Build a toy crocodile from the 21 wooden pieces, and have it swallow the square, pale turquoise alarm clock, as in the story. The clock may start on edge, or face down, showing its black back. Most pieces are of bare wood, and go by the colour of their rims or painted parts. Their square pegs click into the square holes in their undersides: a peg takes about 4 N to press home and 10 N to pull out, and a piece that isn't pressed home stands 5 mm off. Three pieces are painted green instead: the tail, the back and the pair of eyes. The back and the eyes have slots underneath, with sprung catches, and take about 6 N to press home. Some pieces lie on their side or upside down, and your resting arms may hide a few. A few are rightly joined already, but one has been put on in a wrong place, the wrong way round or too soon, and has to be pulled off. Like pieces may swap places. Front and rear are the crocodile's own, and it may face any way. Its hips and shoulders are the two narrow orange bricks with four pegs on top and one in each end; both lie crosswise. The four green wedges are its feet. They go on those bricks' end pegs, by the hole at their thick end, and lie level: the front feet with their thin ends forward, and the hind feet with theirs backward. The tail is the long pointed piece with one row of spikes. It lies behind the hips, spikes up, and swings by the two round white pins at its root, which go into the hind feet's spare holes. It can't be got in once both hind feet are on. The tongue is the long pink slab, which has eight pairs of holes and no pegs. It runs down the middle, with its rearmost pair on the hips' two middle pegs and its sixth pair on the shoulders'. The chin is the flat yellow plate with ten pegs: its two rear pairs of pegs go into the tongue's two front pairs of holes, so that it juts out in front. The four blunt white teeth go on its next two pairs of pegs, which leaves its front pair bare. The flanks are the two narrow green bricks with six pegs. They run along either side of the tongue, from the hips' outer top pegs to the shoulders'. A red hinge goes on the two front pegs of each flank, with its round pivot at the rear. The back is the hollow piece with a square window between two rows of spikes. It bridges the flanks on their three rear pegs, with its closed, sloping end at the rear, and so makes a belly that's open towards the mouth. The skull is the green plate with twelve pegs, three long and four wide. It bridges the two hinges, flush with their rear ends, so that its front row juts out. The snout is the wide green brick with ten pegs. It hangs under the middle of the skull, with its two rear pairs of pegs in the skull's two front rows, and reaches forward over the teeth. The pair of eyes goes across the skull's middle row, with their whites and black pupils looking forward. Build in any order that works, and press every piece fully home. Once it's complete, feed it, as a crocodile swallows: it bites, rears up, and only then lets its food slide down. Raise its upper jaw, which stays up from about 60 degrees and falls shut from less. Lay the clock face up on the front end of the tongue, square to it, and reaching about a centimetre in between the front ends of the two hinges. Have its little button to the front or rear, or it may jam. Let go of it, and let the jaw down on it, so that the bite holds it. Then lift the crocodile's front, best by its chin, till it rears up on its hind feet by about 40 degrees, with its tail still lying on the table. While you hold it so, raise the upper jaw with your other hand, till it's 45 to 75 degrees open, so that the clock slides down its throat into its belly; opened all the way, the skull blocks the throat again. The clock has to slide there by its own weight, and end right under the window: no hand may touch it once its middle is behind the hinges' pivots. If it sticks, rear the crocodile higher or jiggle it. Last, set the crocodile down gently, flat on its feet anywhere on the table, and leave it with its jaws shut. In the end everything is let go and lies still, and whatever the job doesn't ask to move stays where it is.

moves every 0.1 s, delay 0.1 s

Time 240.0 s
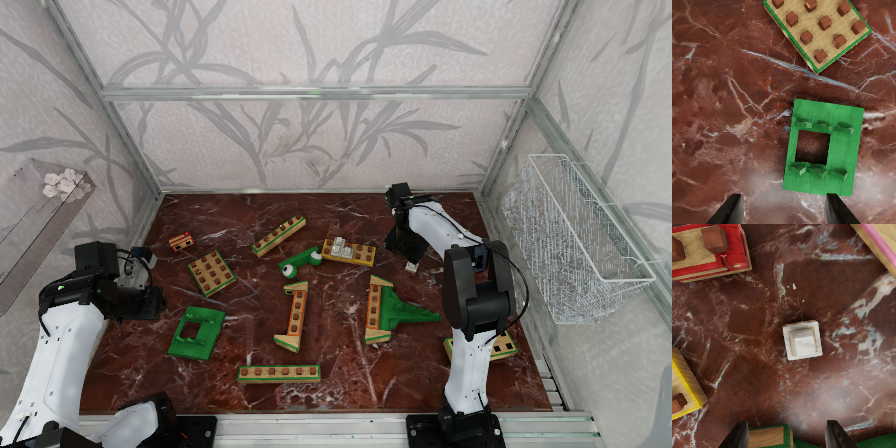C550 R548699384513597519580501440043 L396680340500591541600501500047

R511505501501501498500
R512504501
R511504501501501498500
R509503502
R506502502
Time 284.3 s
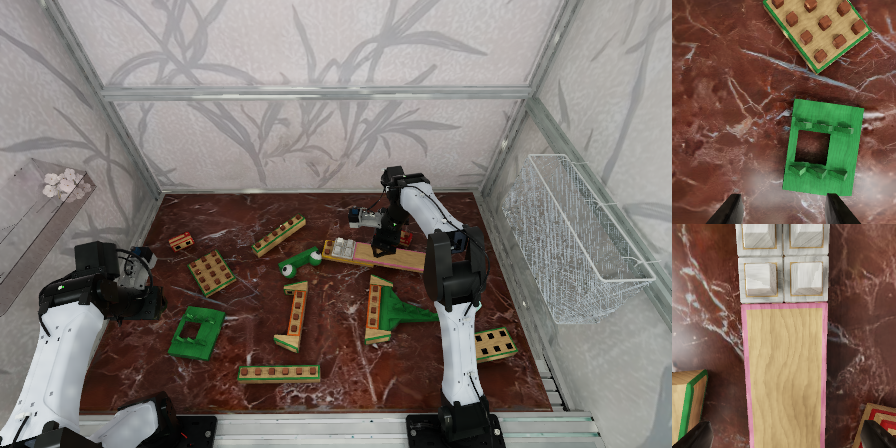C550 R529701396475597506523500597081 L397680340500591541600501500047

R499503499
R499503499
R499503499
R499503500
R500503500
R500503500
R500503500
R499507500
R497511500
R495519501499499501500
R493524502
R493529503
R493534502
R494535502
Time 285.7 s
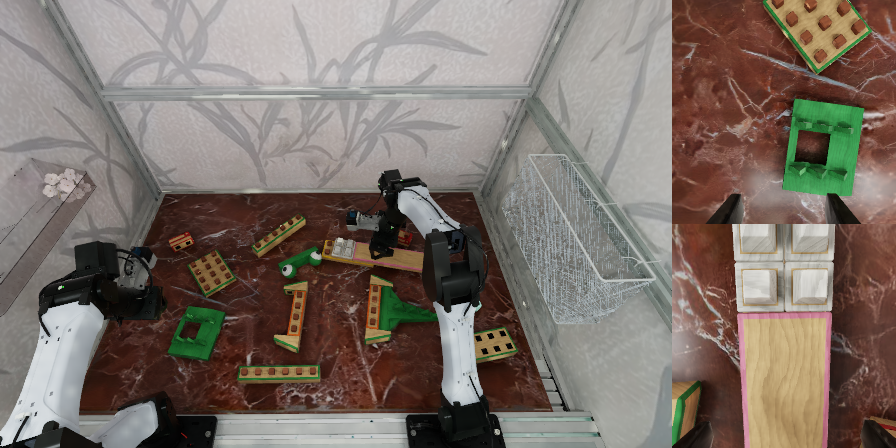C550 R528704396475597507522498598081 L397680340500591541600501500047

R495534501
R495528502
R496523501
R497519500
R498518499497501501500
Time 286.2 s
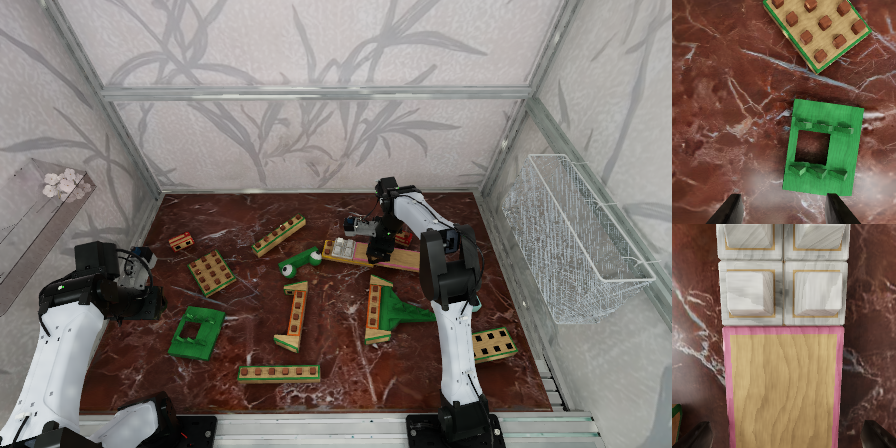C550 R526711397475597508521498598081 L397680340500591541600501500047

R499517497496501500500
R499516497496501500500
R499516497496501500500
R499515497496501500500
R499513497497501501460
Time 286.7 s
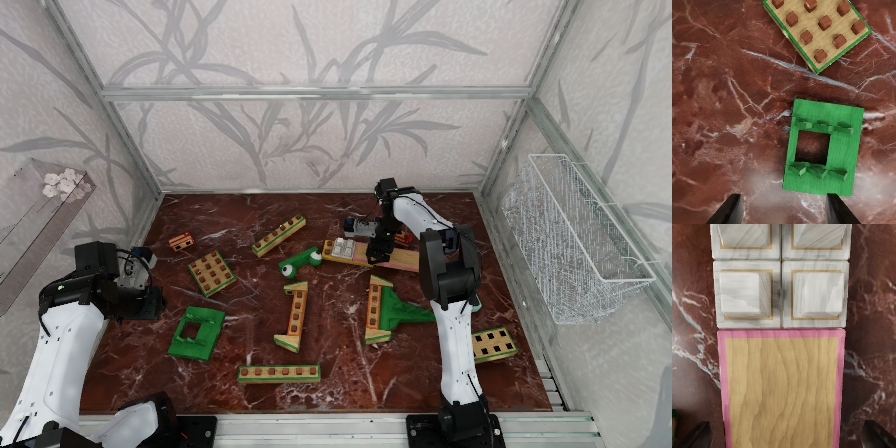C550 R526712397475597507521498598081 L397680340500591541600501500047

R499506498498501501460
R499497498499500501460
R500494496498500501460
R500484494497500500460
R501474492496500500460
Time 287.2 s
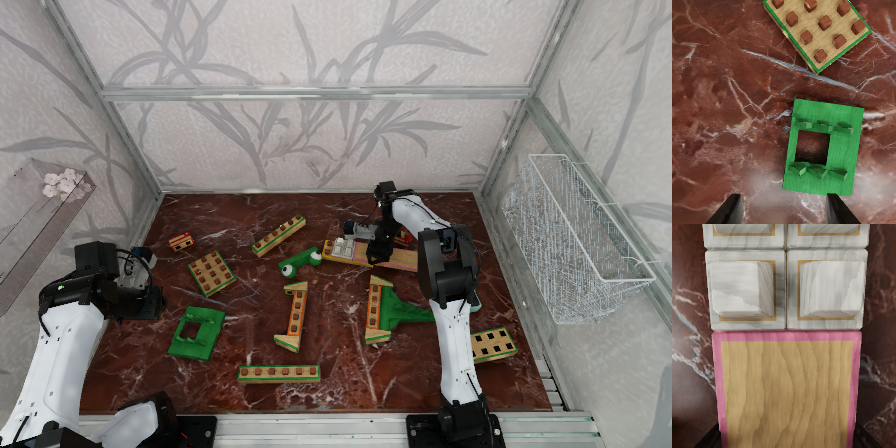C550 R526715396475597505522500598063 L397680340500591541600501500047

R501453494497503499490
R500435498499507498490
R494436494501514497490
R489445485502520496490
R485463468500524495490
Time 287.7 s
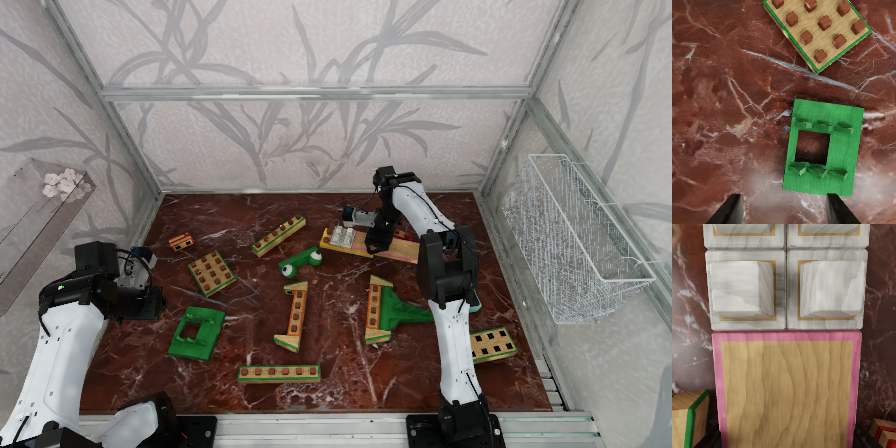C550 R525702397476597504527502596063 L397680340500591541600501500047

R481466462501526496490
R487467477505521498490
R488469483508523499490
R487473484510525499490
R493476488509521499490
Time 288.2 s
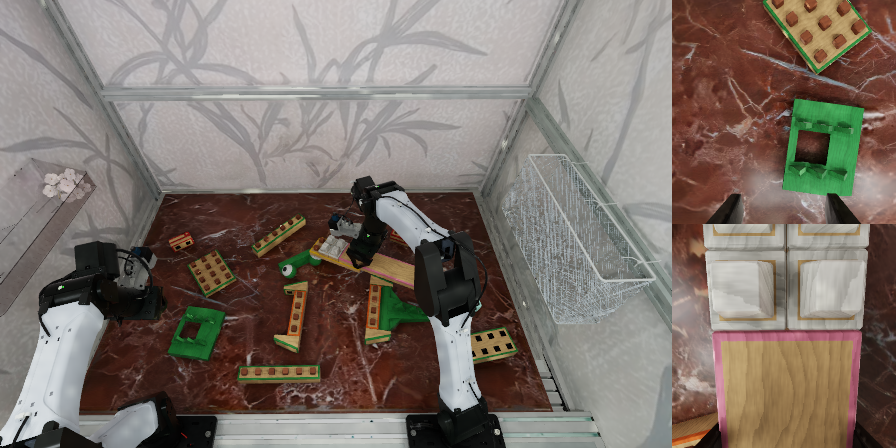C550 R516699381484599502551507586063 L397680340500591541600501500047

R488474484509522499490
R483474483511524500490
R489476487510520500490
R487475484510521501490
R485476483511524502490
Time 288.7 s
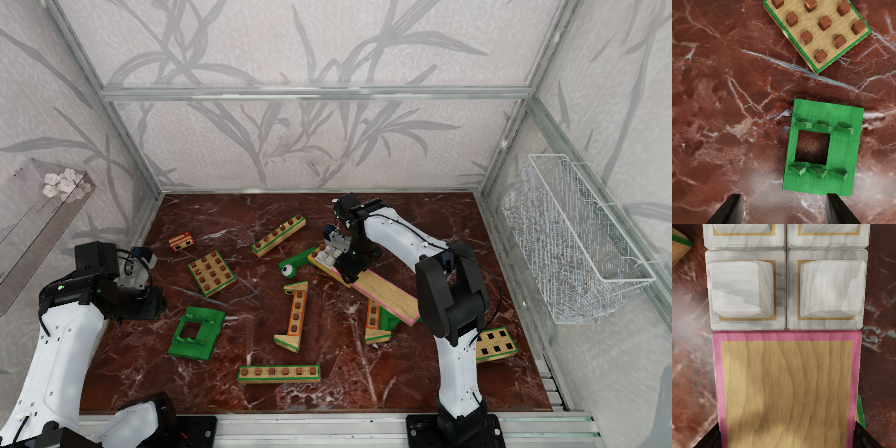C550 R510698369490599505569503572063 L397680340500591541600501500047

R491477488510521502490
R487476485511522503490
R483475484513524504490
R488477488512521504490
R483479485513522505490
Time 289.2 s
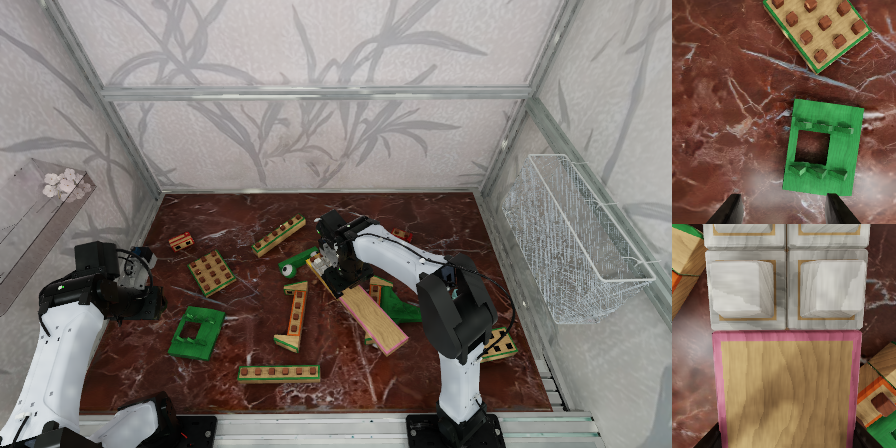C550 R504698358494599510584500554063 L397680340500591541600501500047

R480482487514524508490
R485483493513522507490
R490492498512518506490
R496499507511516506490
R501504510510514505490
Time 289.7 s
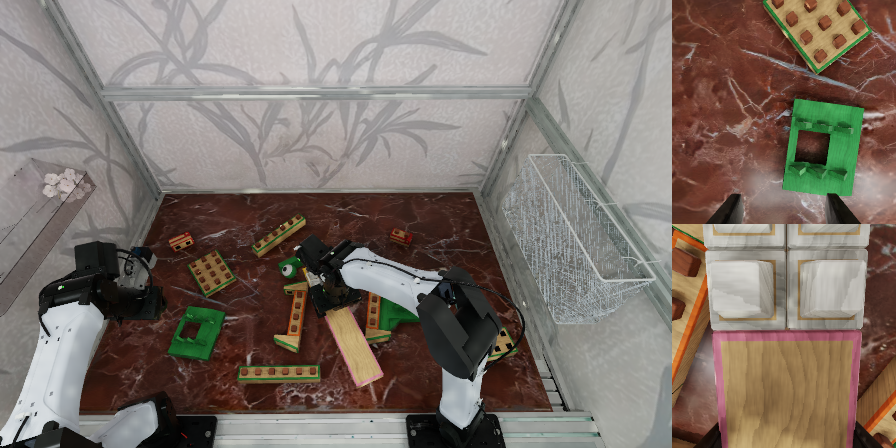C550 R497701348494599515593500537063 L397680340500591541600501500047

R500502511510511504490
R497495514511508505490
R495494515511506504490
R496494514510504503490
R496494514509502503490
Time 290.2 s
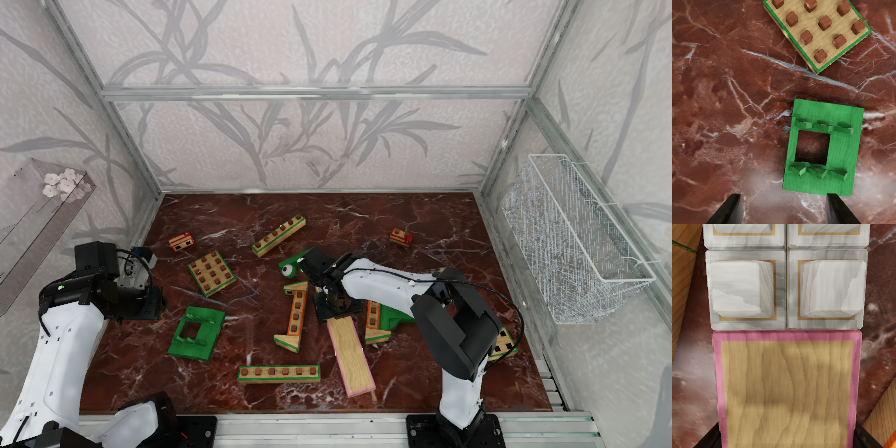C550 R499707346495598517596500526063 L397680340500591541600501500047

R497496514509502502490
R498497513508501502490
R498498513508501501490
R498498513507501501490
R498496513507501501490
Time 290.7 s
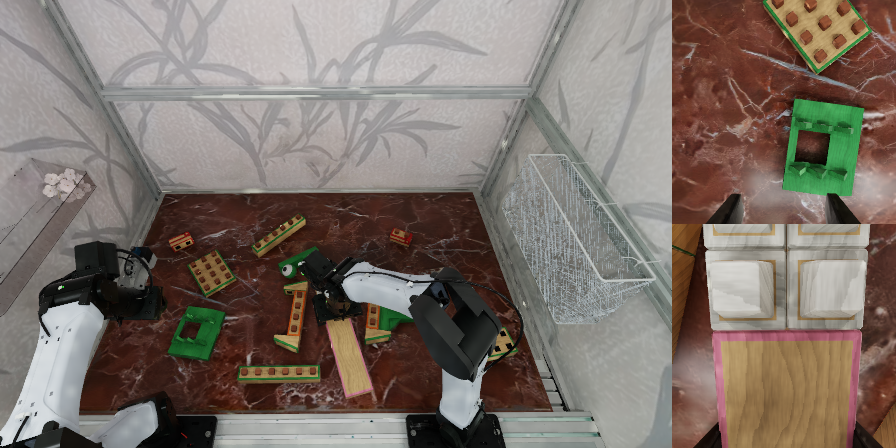C550 R498710347494598518597502525063 L397680340500591541600501500047

R499494513507501501490
R499492512507501501490
R500491512507501500490
R500491512507501500490
R500491512507501500490
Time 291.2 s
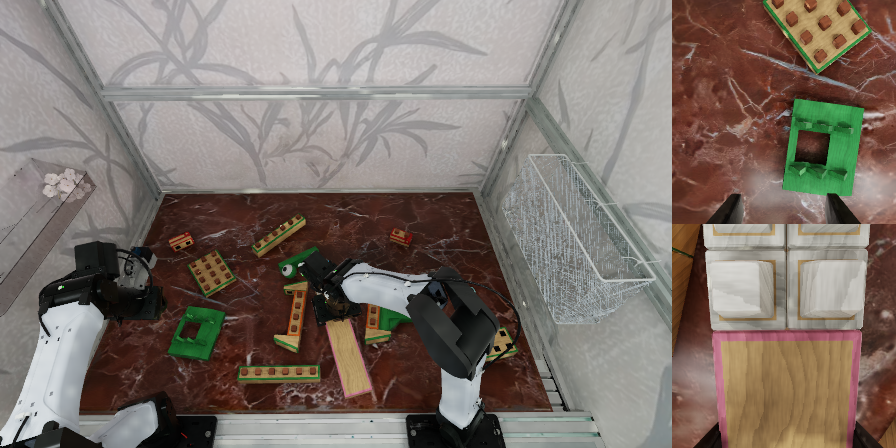C550 R498711347493598519597502525063 L397680340500591541600501500047

R499491511506501501490
R499492508505501501490
R499493506504500501490
R499493504
R499494502
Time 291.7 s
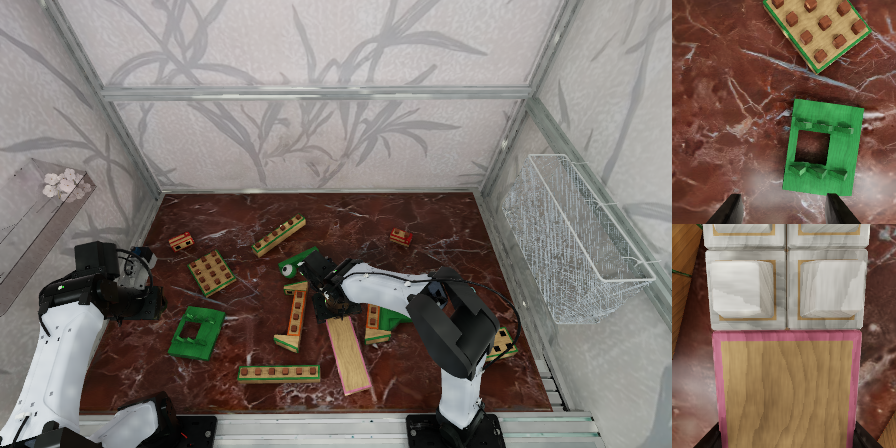C550 R498710350494597523597500525063 L397680340500591541600501500047

R499494501
R499495500
R499497500
hold
hold
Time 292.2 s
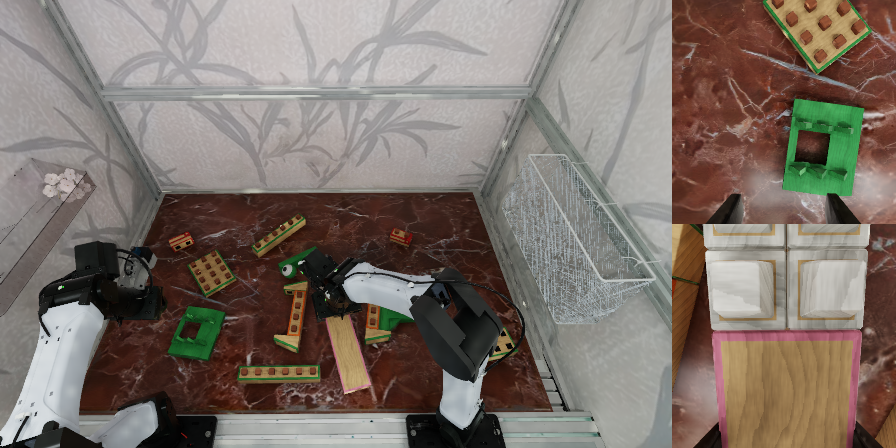C550 R498709350493597525597500525063 L397680340500591541600501500047

hold
R500503499
R500505499
R500509499
R501512498
R501512498
R501513498
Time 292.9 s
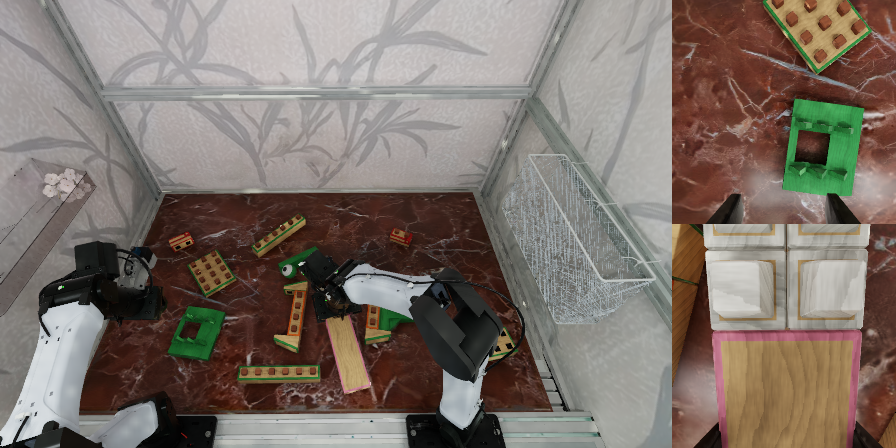C550 R498710350493596525597501525063 L397680340500591541600501500047

R500513499
R500513499
R500514498
R501515498
R501516497498500497490
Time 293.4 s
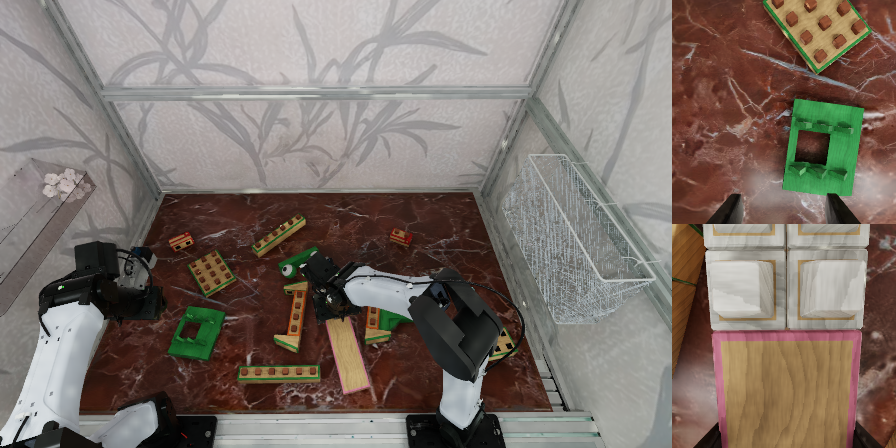C550 R498711350492596527597502525063 L397680340500591541600501500047

R501515497498500497490
R501515497498500497490
R502514497498499497490
R502514497498499497520
R502514497497500497520
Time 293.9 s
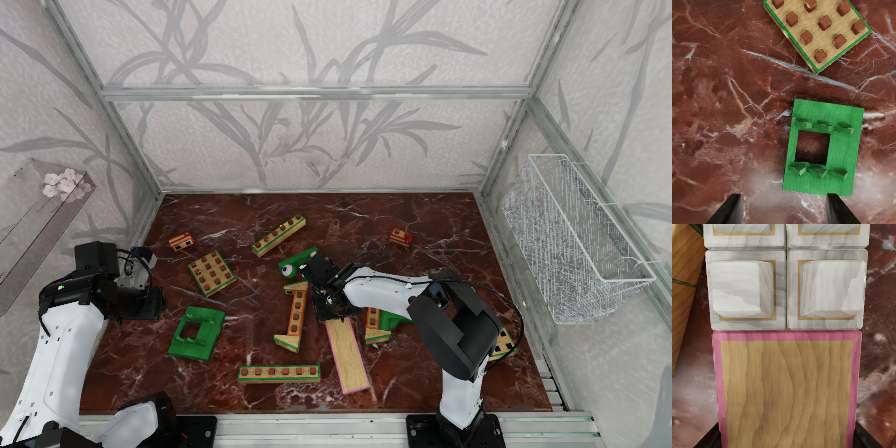C550 R498712350491596527597502525063 L397680340500591541600501500047

R502513497497500497518
R503513495497500497500
R503510495497500497500
R502505496
R502503497
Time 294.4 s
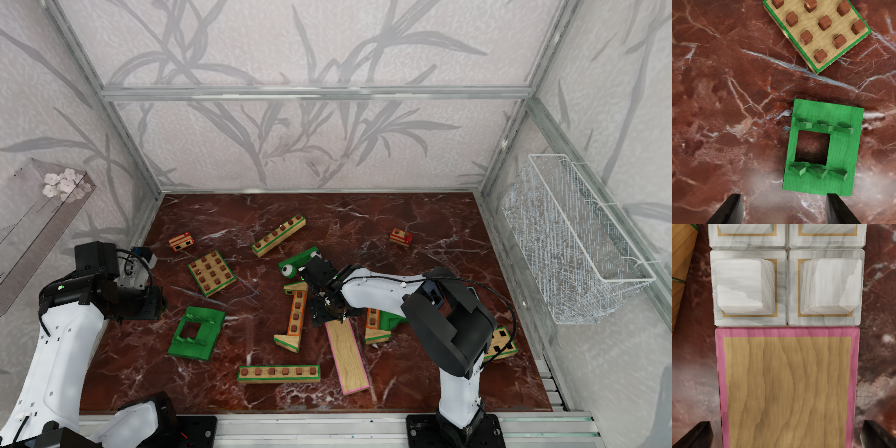C550 R498714350493596526597500525081 L397680340500591541600501500047

R502502498
R502501498
R502501498
R501500499
R501500499
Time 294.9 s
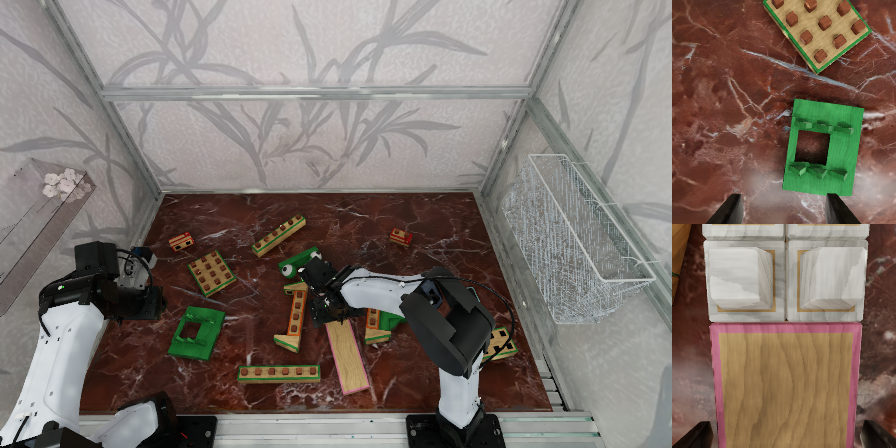C550 R498715350494597525597499525081 L397680340500591541600501500047

hold
hold
hold
R501497499 L505501501500503501537
R502495498 L511502502499506503537
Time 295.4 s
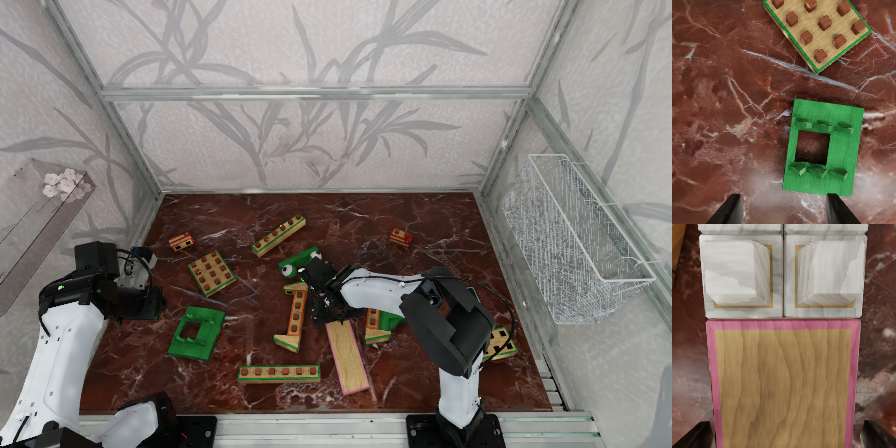C550 R498715349494597525597499525081 L397680340500591541600501500055

R503487496499500499500 L529506504497516505520
R503479494 L542509505496524508500
R511465493500501501500 L556513506494536511500
R517452494502502503500 L562516506494543513500
R538448495504504506500 L562515507494550514500
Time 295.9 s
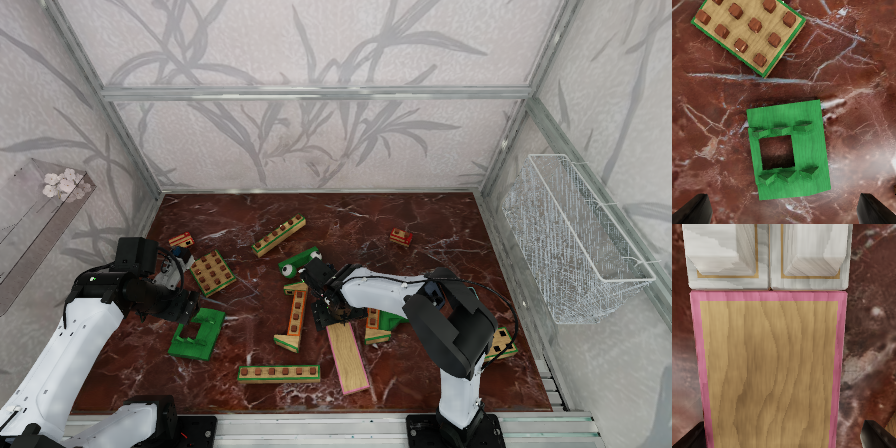C550 R501712347497598522597497525081 L414682341506593536594506467083

R558454494503506506500 L560511509496553515500
R575466491502508505500 L557506512499555514500
R578474487501507503500 L558504513500558513500
R573476486502505503500 L556506511500559512500
R570475486504503503500 L556507510500561512500
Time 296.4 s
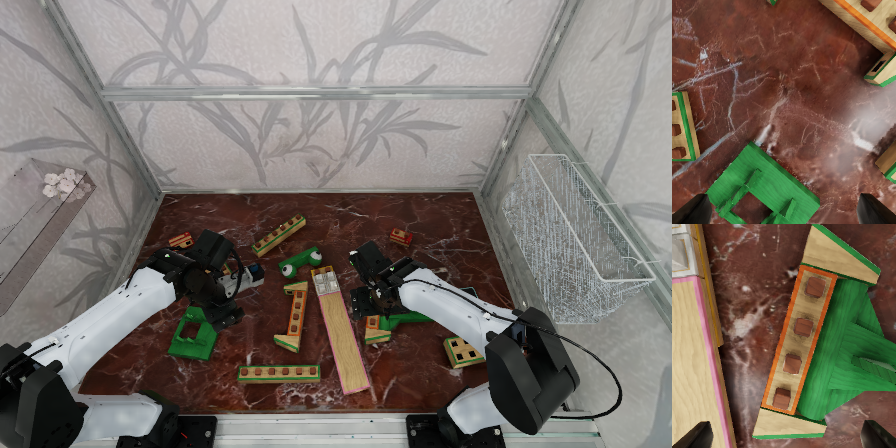C550 R526696345495596528599502511081 L440688342511597520547513413083

R569474487505502503500 L555507508499562512500
R568475486506501502500 L555507507499563512500
R563477487506500500500 L555508505497564512500
R558479488506498499500 L554510501496565512500
R546483490505495498500 L556512500495566513500
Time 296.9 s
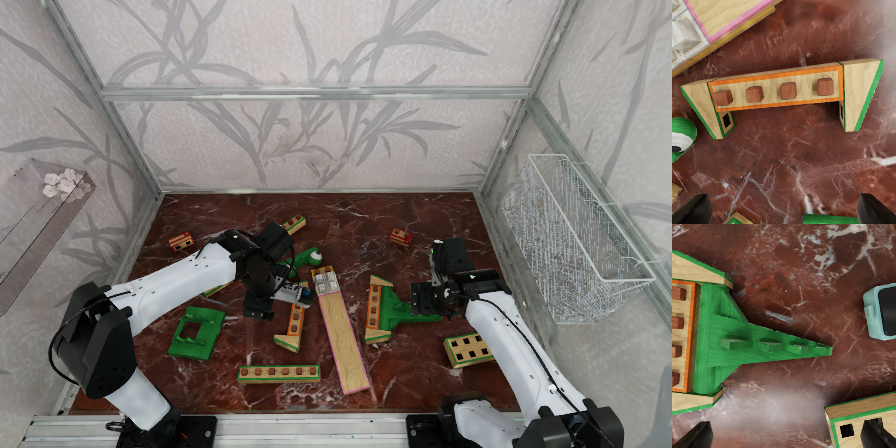C550 R558685342500593537600502495081 L465692347510599510471513405083

R538485494505494498500 L557513498495566513500
R522486498505492499500 L555513498495561512500
R513485501505492500500 L551513498495556512500
R503485504506492501500 L539514498496544510500
R499487505506494501500 L529517497496535509500
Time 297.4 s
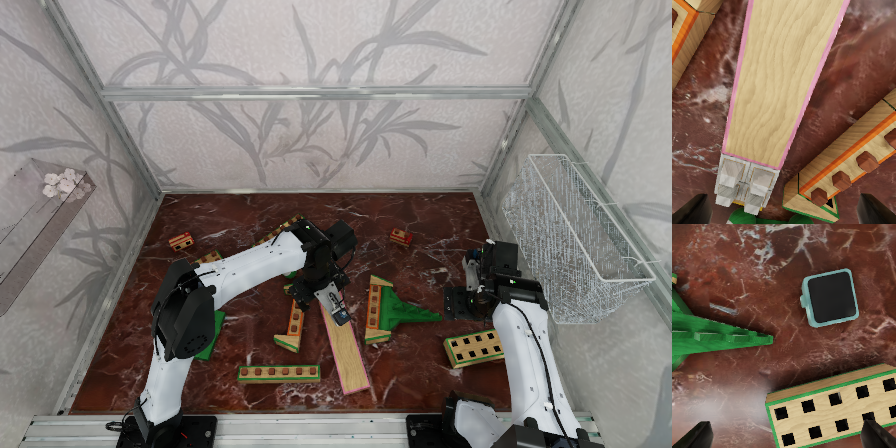C550 R573683338503593537600499494081 L493696351507600505413508451083

R496489505505495501500 L509518493496522508500
R496489505505496501500 L497518493496513508500
R496489505505497501500 L490514492496507507500
R497489505505497501500 L490511493496504506500
R497490505505497501500 L491511493496503506500
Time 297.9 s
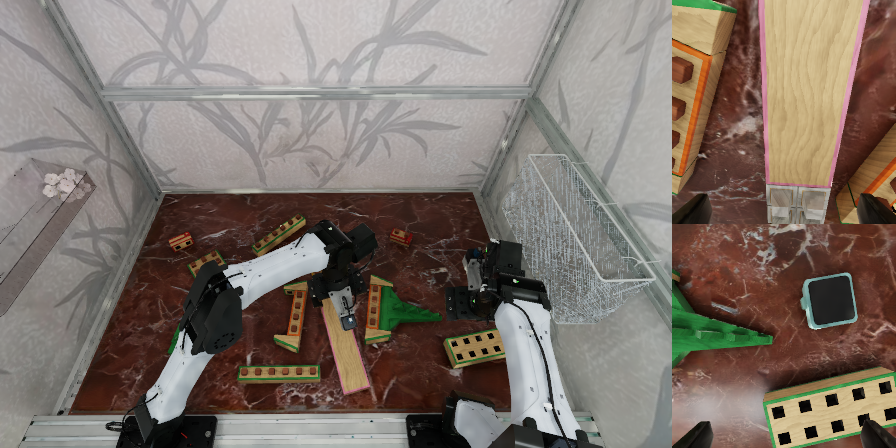C550 R573682338502593538600499497081 L500699351505600504404506472083

R498493503504498501500 L491511493496502506500
R499496502 L491511493496502506500
L491511493496501506500
L491510493496501505500
L493508495497501504500
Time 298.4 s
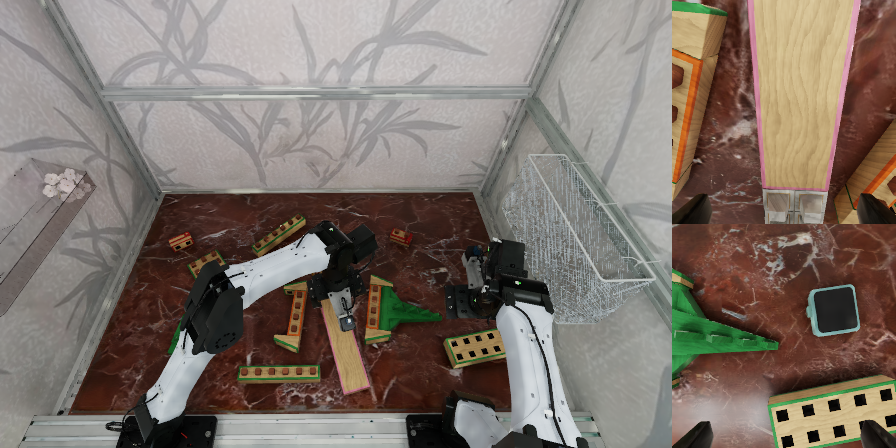C550 R572680339500591541600500500081 L499700350503600502404503473083

L496504496498501502500
L498502498
hold
hold
hold
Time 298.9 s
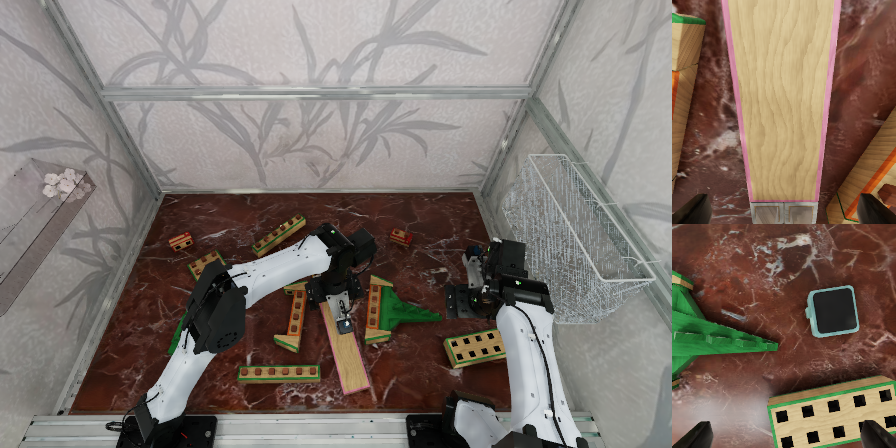C550 R572680339500591541600500499081 L498702349500600500403500474083

L501498501
L501498501
L501498501
L501498501
L501498501
L501498501
L501503501
L501507501
L501516501
L501522502
L502525503
L504526504
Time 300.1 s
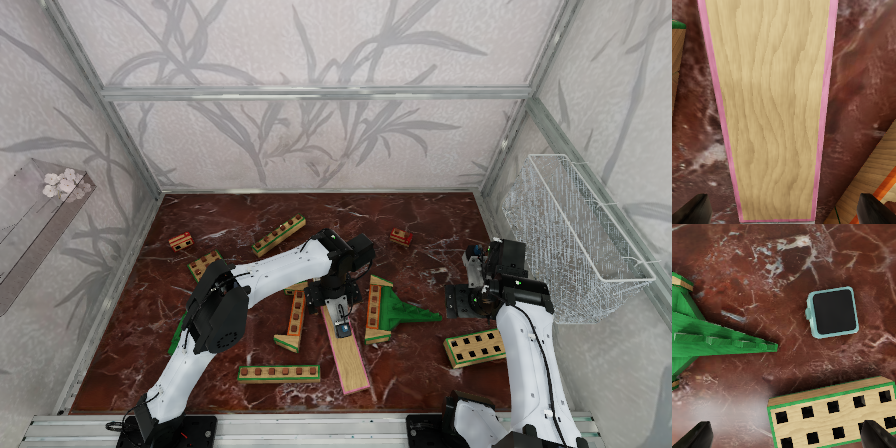C550 R572680339500591542600500499081 L496707348498600499403498475083

L506523505
L506521505
L506517505
L504514503
L503510503
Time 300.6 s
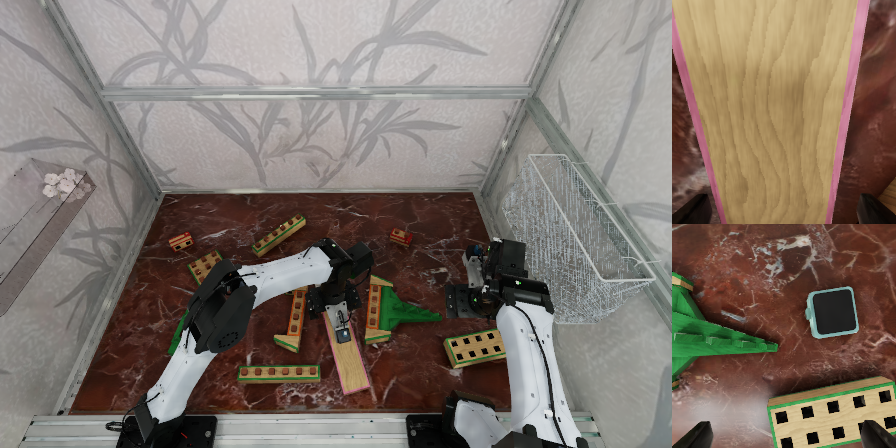C550 R572680339500591542600500499081 L497714349499600500403499475083

L502508502
L502507502
L501507501
L501507501
L500506500
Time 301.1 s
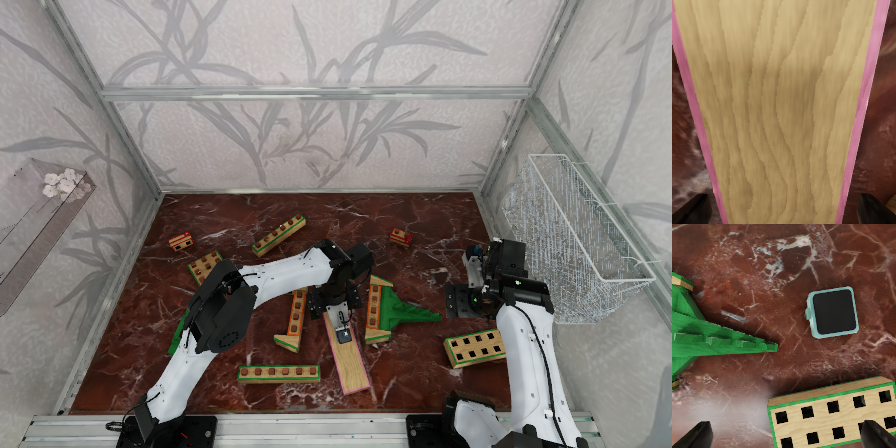C550 R572680339500591542600500499081 L498715349500600500403500475083

L501505500499500501460
L501502500499500500460
L500497500499500501460
L498493498499500502460
L497484497498500502460
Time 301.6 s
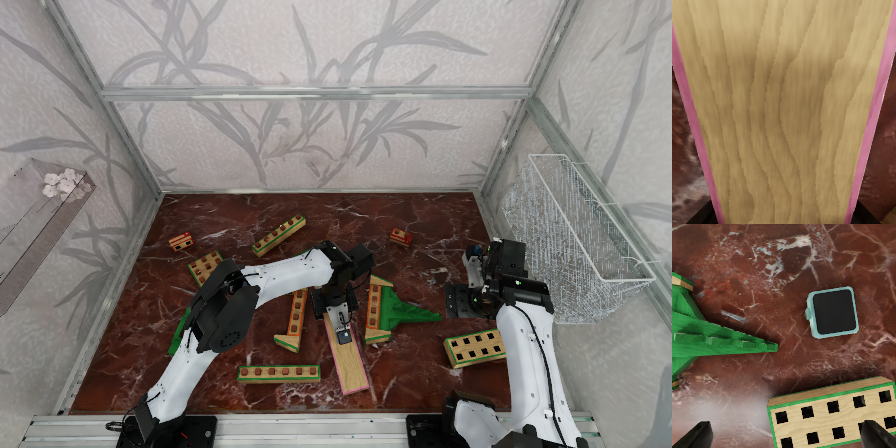C550 R572680339500591542600500499081 L498716349500600500403500475063

L495474496498500502460
L495458496499496502490
L498443497500493501490
L498441500501486499490
L495446501502479498490
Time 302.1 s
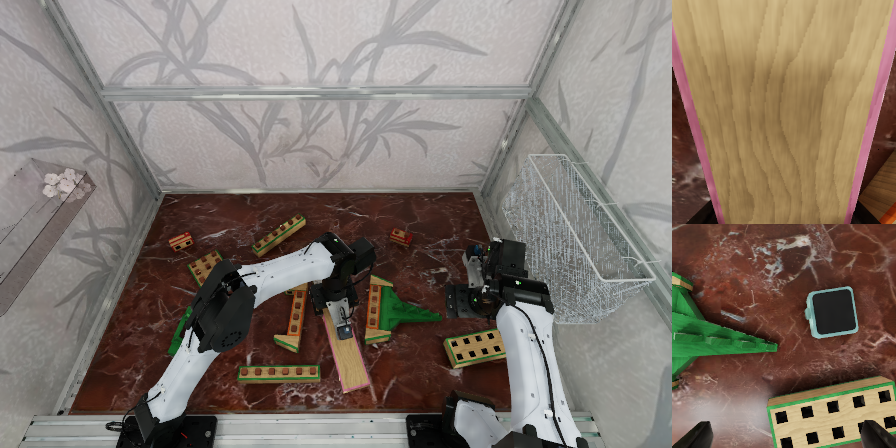C550 R572680339500591542600500499081 L498708349498600498404497473063

L487460499501474499490
L483464499501472499490
L480463502503470497490
L478462504504469496490
L475464503505469495490
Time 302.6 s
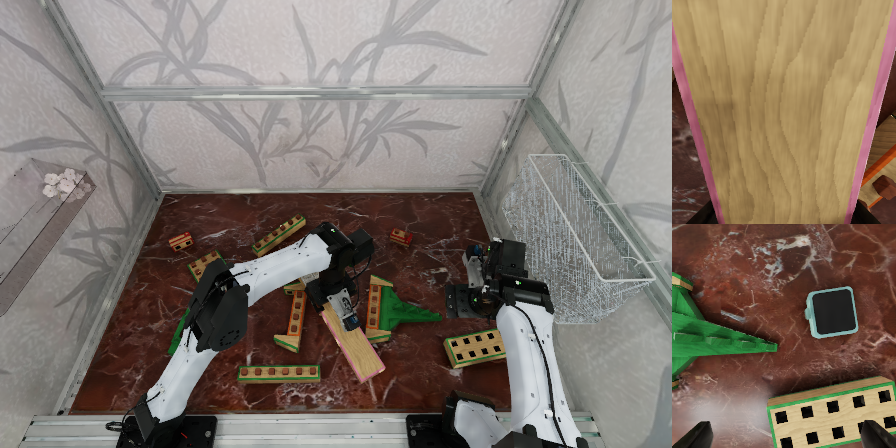C550 R572680339500591542600500499081 L494703349495600496415494448063

L476467504505469495490
L476471504505470495490
L478473506506470495490
L478475507506470494490
L478474507507470494490
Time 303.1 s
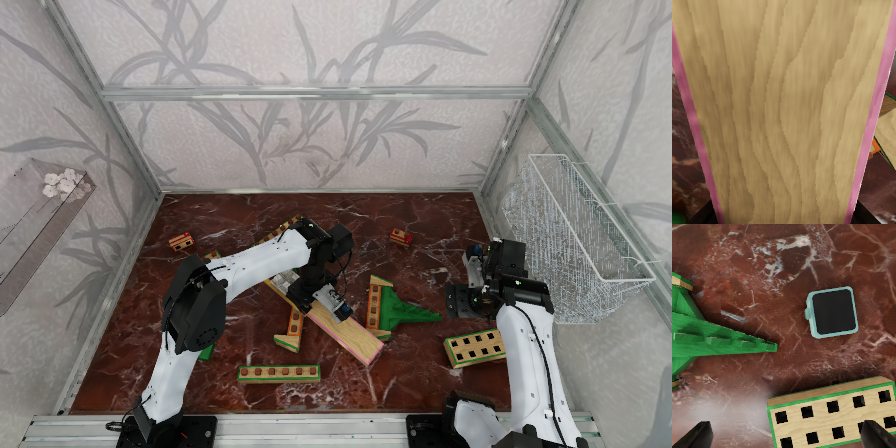C550 R572680339500591542600500499081 L483700349494600495437492423063

L477474507507470494490
L477475508507470494490
L478477508507470494490
L478480509507470494490
L484488507507473495490
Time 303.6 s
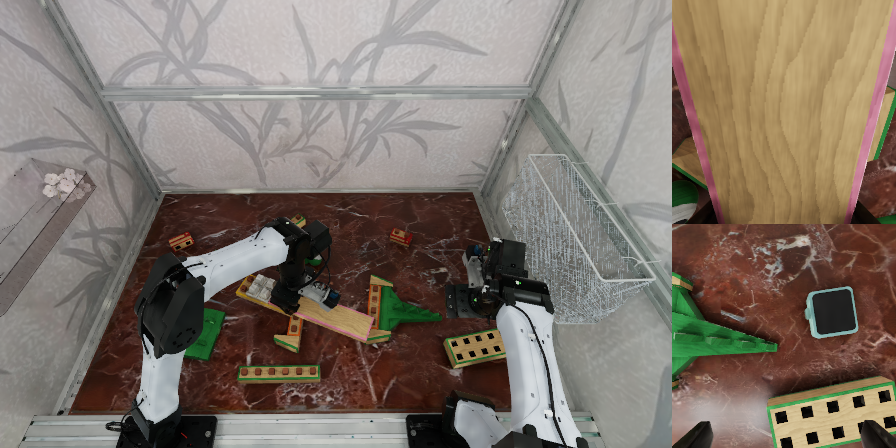C550 R572680339500591542600500499081 L472700350495600495466494406063

L489493505507477496490
L495496505506481496490
L498492506507485496490
L501490508507489495490
L502489508507493495490
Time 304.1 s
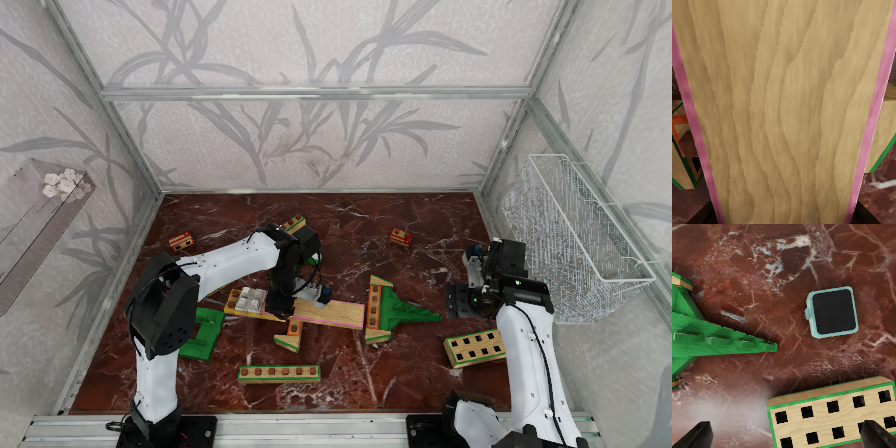C550 R572680339500591542600500499081 L467705349495600494487493401063

L502489508507495495490
L502490508506496495490
L502490507506496495490
L502491507506496496490
L502490507506496496490
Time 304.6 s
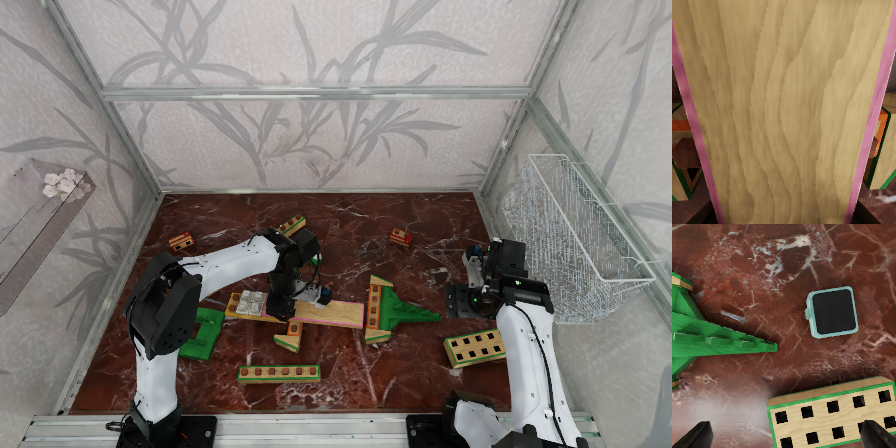C550 R572680339500591542600500499081 L467708349496600495489495401063

L503487507506497496490
L503485507505497496490
L502484506505497496490
L502484506505497497490
L502484506505497497490
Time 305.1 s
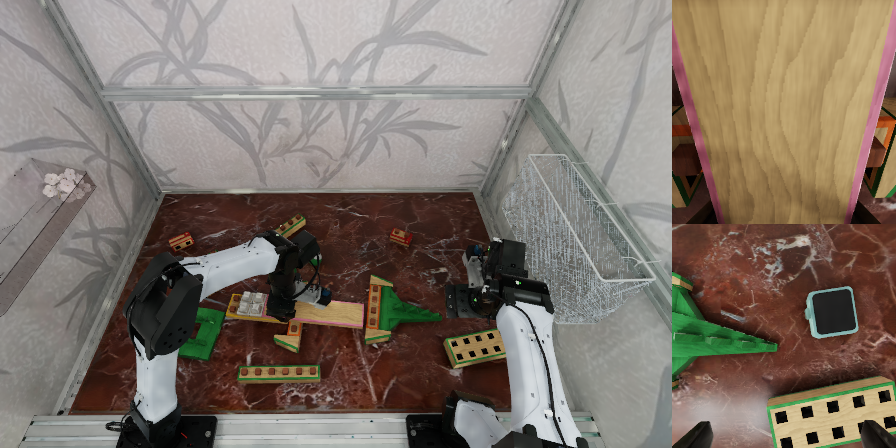C550 R572680339500591542600500499081 L467709349496600496490496401063

L501484505505497497490
L501486505504498497490
L501490504503499498490
L500497503
L500501501
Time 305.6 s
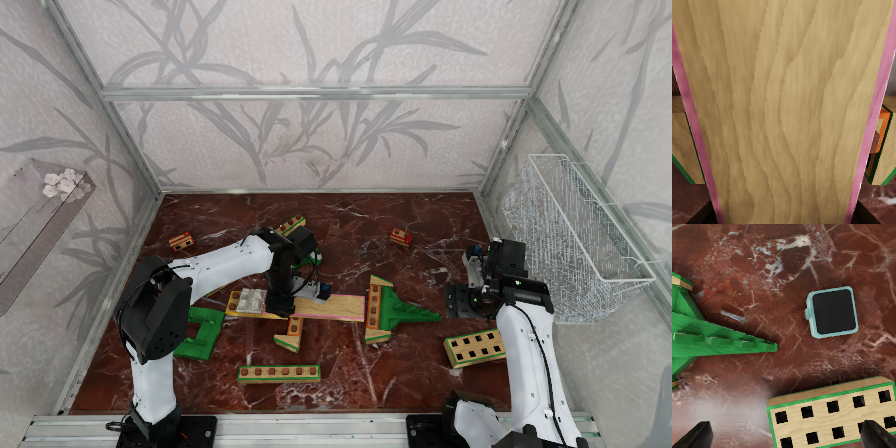C550 R572680339500591542600500499081 L467704351500600500492500400063

L500502501
L501502501
L501502501
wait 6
L500504499
L501507498
L501509497500501499490
L500512495
L499514492499502500490
L499513491
